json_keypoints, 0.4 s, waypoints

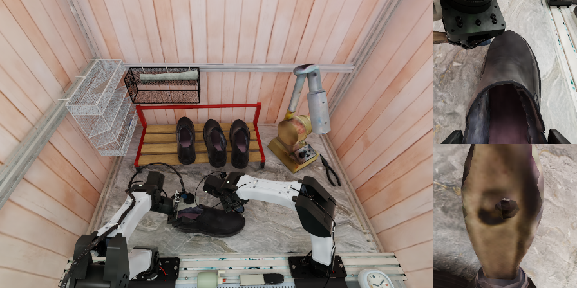R 236 -19 59, 30 -20 -93, 32 -90 30, 33. L 169 151 116, -1 -83 -56, -100 1 1, 68. Camera -120 78 871, 64 -2 -77, -1 -100 1
{"right": {"points": [200.1, 4.6, 171.5, 227.3, 4.5, 51.6, 244.4, -43.2, 67.3]}, "left": {"points": [170.0, 250.9, 182.5, 124.7, 151.6, 116.1, 212.4, 151.1, 115.0]}}

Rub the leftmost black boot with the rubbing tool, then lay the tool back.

{"right": {"points": [209.9, -2.7, 188.8, 246.7, -14.4, 74.7, 252.9, -32.5, 80.3]}, "left": {"points": [172.7, 253.0, 179.5, 150.2, 155.7, 108.9, 197.3, 156.1, 109.0]}}
